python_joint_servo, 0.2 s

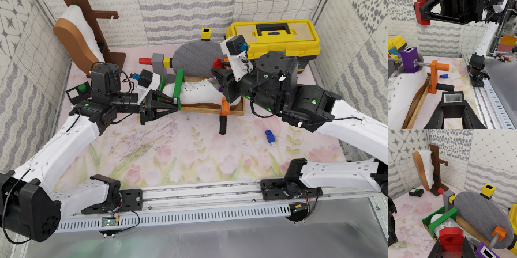R joints 56 56 63 -22 19 2, 234 -60 365, 78 58 -26, 60 -80 4, 22. L joints -21 60 45 -13 69 22, 188 68 281, -4 -99 -15, -100 3 8, 22. Camera -192 26 833, 48 -2 -88, -7 -100 -2
right.servo_j([0.981, 0.975, 1.095, -0.386, 0.328, 0.039])
right.gripper.move(0.022)
left.servo_j([-0.362, 1.054, 0.791, -0.224, 1.200, 0.390])
left.gripper.move(0.022)

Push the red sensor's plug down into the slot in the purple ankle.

right.servo_j([1.058, 1.034, 1.108, -0.367, 0.692, 0.176])
right.gripper.move(0.000)
left.gripper.move(0.000)
